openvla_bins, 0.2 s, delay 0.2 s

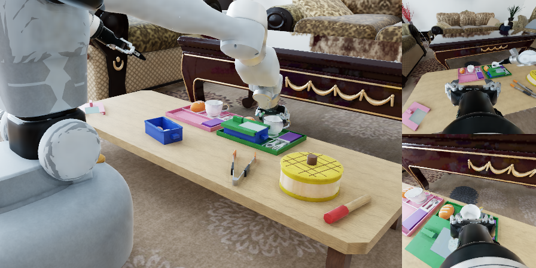R 270 -43 1448, 25 43 87, 93 14 -34, 74. L -217 -266 1365, 65 36 66, 59 30 -75, 100. Camera 733, 1 -93 -37

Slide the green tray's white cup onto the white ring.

128 129 129 129 127 127 221 128 128 128 128 128 128 253
